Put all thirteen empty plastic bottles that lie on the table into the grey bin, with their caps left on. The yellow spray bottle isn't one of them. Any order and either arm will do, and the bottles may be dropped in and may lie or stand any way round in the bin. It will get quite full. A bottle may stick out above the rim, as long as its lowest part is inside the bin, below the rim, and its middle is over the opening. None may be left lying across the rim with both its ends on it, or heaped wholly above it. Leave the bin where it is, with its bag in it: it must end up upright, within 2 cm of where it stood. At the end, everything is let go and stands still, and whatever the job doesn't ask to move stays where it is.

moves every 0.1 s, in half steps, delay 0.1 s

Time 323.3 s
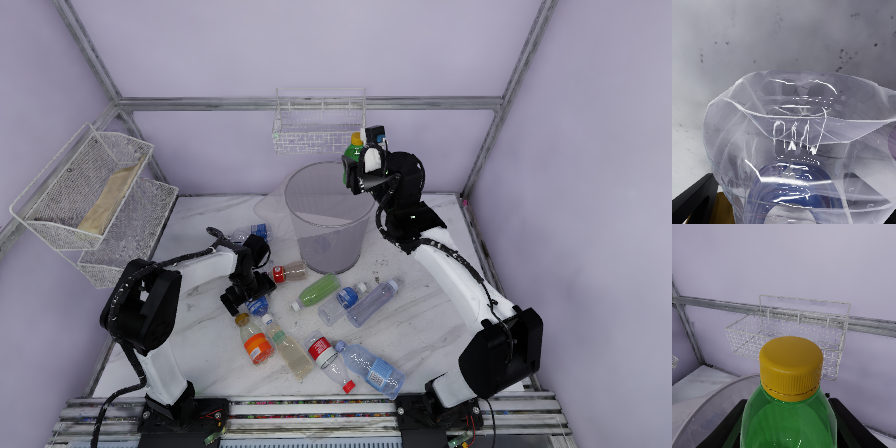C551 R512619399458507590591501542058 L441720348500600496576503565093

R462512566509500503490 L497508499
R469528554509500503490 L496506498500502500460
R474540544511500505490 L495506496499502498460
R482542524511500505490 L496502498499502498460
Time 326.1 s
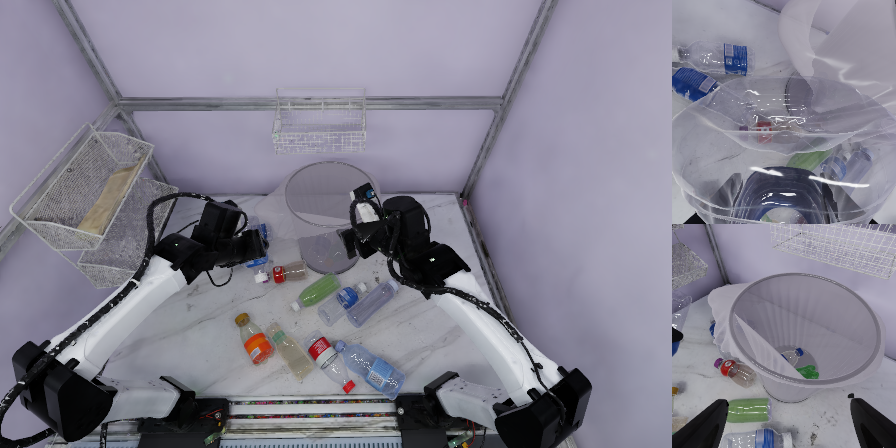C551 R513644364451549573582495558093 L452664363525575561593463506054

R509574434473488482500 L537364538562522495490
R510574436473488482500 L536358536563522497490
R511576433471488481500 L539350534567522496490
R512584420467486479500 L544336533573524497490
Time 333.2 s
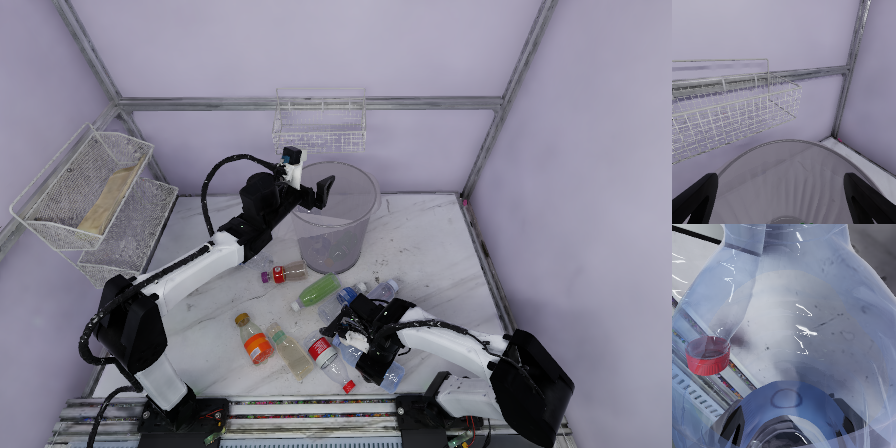C551 R526711303490598486555518582065 L489630396553503585585500447092

R513416523509508503490 L466510441495508518500
R513418527513508506490 L465528440492512524500
R511422538519510507490 L464558442486514533500
R509422547523510509490 L460578447483514540500
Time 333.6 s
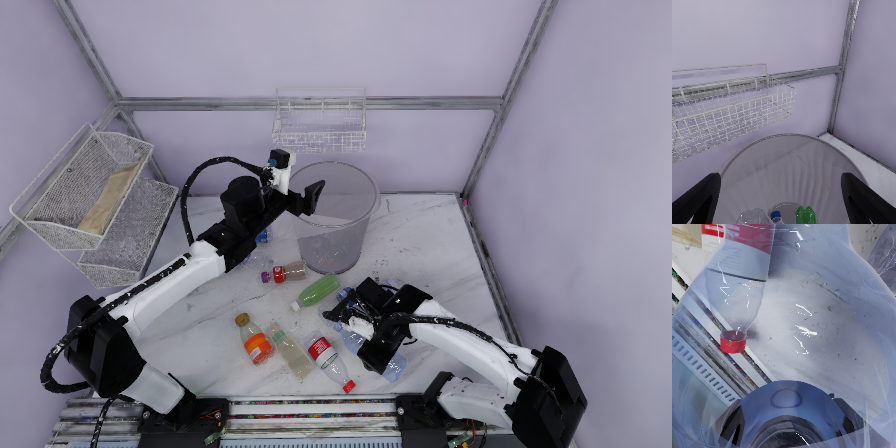C551 R527699307485598491558517580065 L483626387555504583583503445089

R507424553528512510490 L460592447483516543500
R506424559532512512490 L461598445481518544500
R504424564534514516490 L462604446482518545500
R503424570537514516490 L463606448482520545500
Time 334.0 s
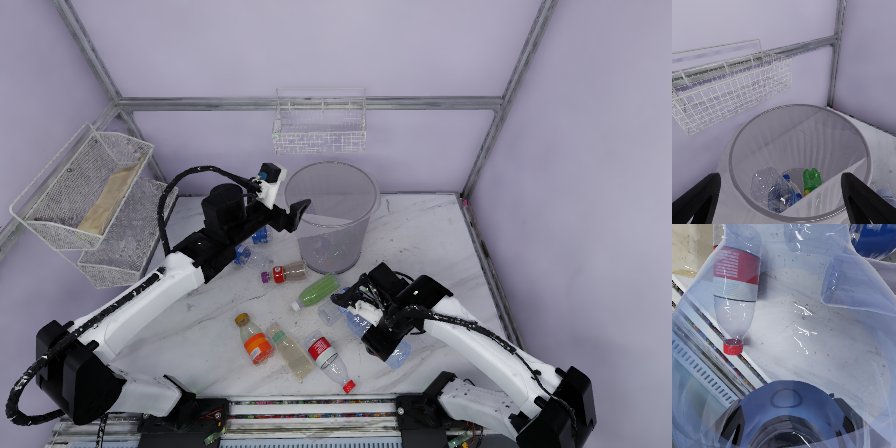C551 R528689313479598502562512577065 L476633379558518580579513440089

R503422573537516516490 L465614451481520547500
R499420575540516517490 L466620456479520545500
R497416582544516519490 L469624461479520545500
R496414584547516519490 L468626463479520545500
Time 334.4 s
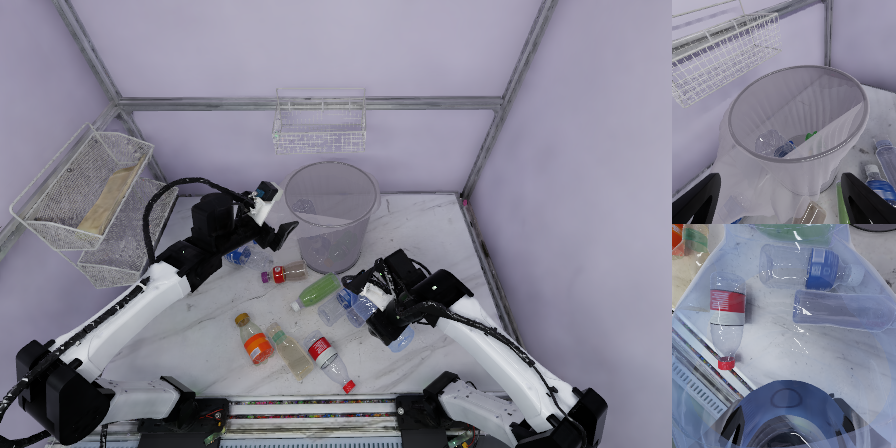C551 R529680321473595517568506573065 L470643372558534574572523434089

R497410589548518521490 L471626467480520542500
R496408592549518523490 L470624469480520542500
R495404594552518523490 L471624471481520539500
R497400596552518523490 L472622473482520538500
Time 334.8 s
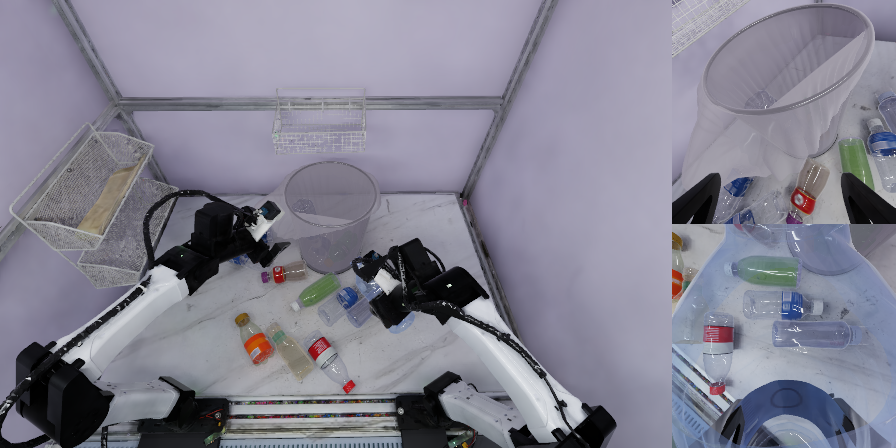C551 R530672330468589533574501567065 L465657369554550568562530428089

R497392596553518522490 L473628474479520538500
R498388598554520524490 L473630474478520536500
R499386597554520524490 L474632479477520534500
R502384597554520524490 L473634477474520534500
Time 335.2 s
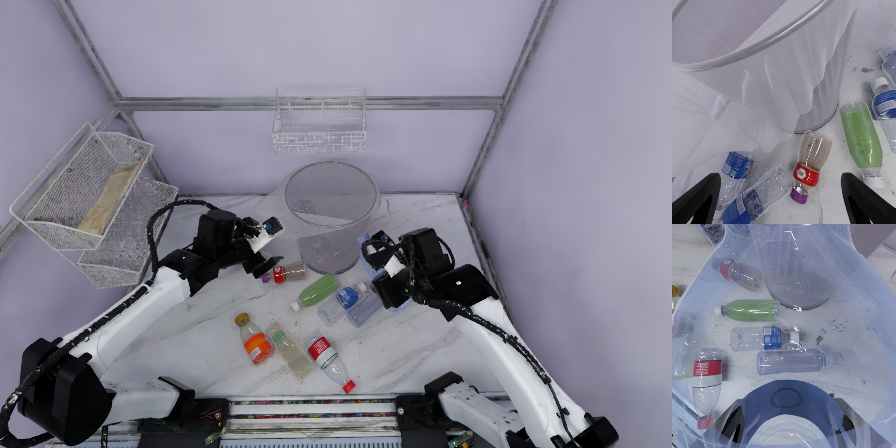C551 R530663340465579549579497561065 L460669367550561562552536423089

R503380599555520526490 L475628476475520531500
R503376599555522526490 L476620475477520530500
R505376598555522526490 L478610474477520527500
R505372595555522528490 L481602474479518526500
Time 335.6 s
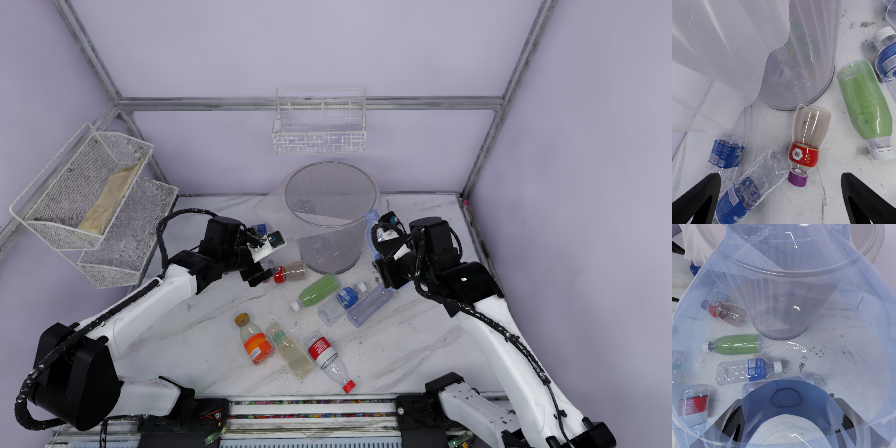C551 R531655351463568564584494554065 L457682366544571554542537417089

R507368594557522527490 L483588475481518525500
R509364593557520527490 L483578475481516522500
R511360589557520527490 L482572476481514522500
R514358587557520527490 L483566478483514521500
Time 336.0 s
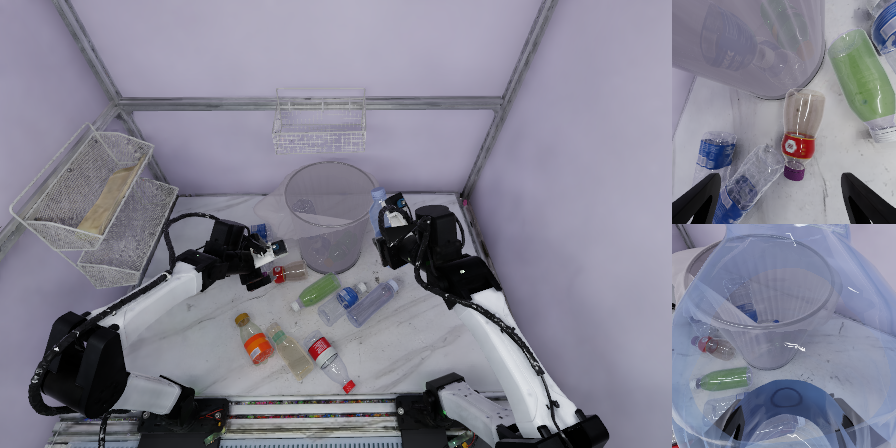C551 R532647361464554576588494547065 L456689365542577549533537413089

R513358580557520527490 L482562481483512521500
R515356577557520527490 L483558482484512520500
R516358571557520527490 L486554486485510517500
R520360566555520526490 L487550487487510516500
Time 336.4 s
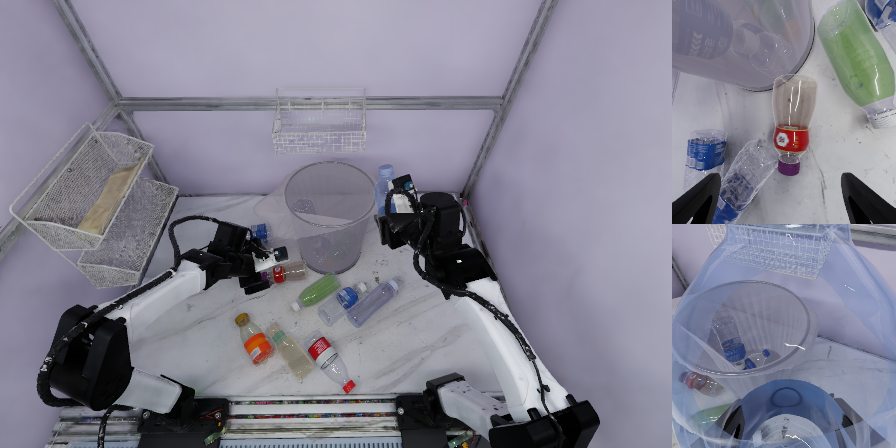C551 R533638371465541585592495540065 L455693364538581544526537411089

R516374549549516523490 L488542489487508513500
R517376544548514521490 L487540487488506511500
R518378538547514519490 L487540487488506511500
R520382537544514519490 L488542486487504509500
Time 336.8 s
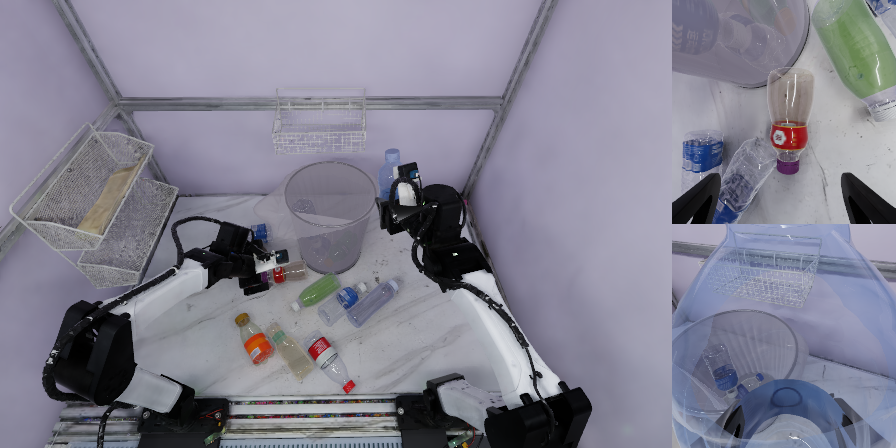C551 R533632378467529590593497535065 L454695364537583543522537410089

R518386531541514518490 L488542486487504509500
R519390526540512517490 L488538486487502509500
R520392523539512515490 L488536486488502508500
R519396521537512516490 L490534485487502506500
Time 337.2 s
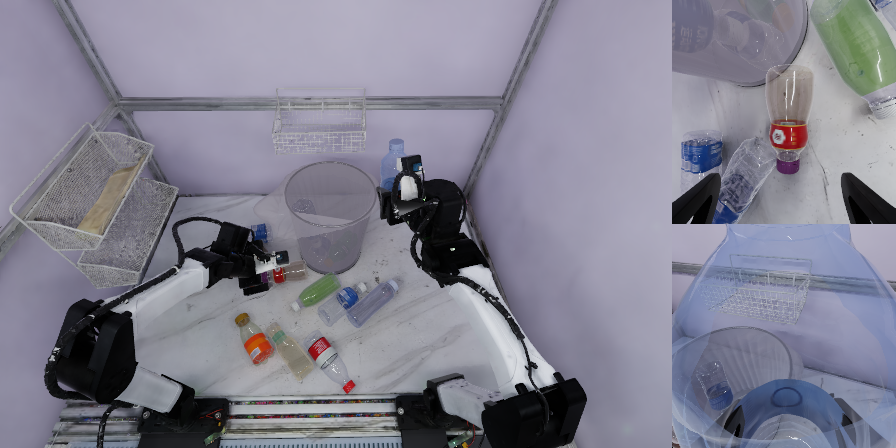C551 R534628382468522592594498533065 L454696364536583542521537409089

R516402516534510516490 L491534487487502506500
R517404515534510516490 L491530487489502505500
R517402515536512514490 L495522489492502503500
R519406514533512514490 L497510492
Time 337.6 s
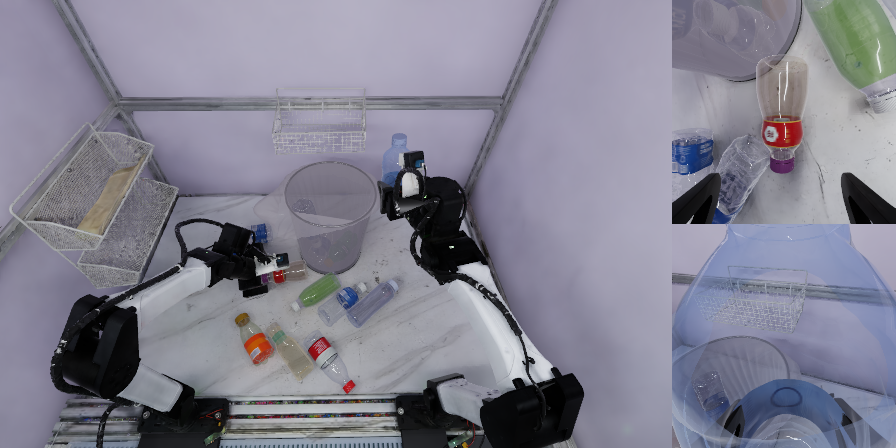C551 R534626384469518594595499531065 L453699363534586539519534408089

R517410511532510512490 L498506494
R516414506529508512490 L498506494
R515414504528508510490 L499506496
R517416503527508511490 L501506494
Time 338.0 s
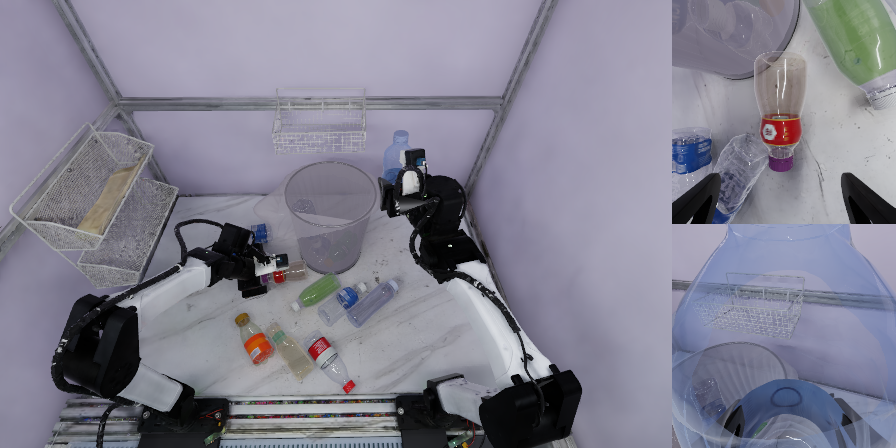C551 R535625385470515594595499530065 L452700363534586538519534408089

R514418503527508511490 L501506494
R514426503526508509490 L502504496
R510446501519506507490
R507466500512504504490 L503498501
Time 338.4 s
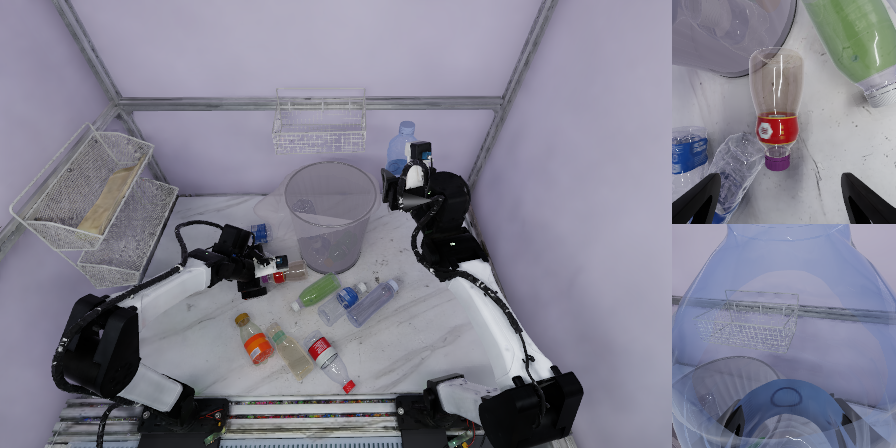C551 R536618386472507596596500528065 L452700362533587537519533407089

R503480498508502502490 L503498501
R502490499
hold
hold
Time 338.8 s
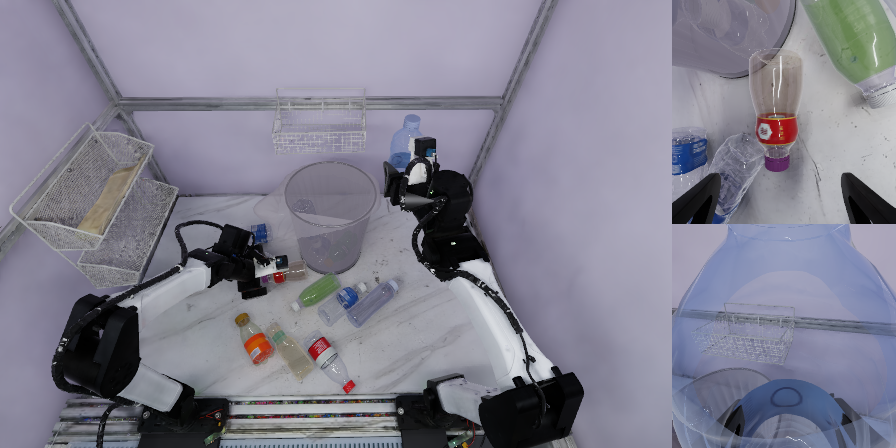C551 R537614386474502596596500526065 L452700362534586537518532407089

R499504498
R499506498
R499506498
R499506498
R499504498
R499504498
R499504498
R499506498
R499504498
R499504498
R499506498
R499506498
R499506498
R498506501
R498508501
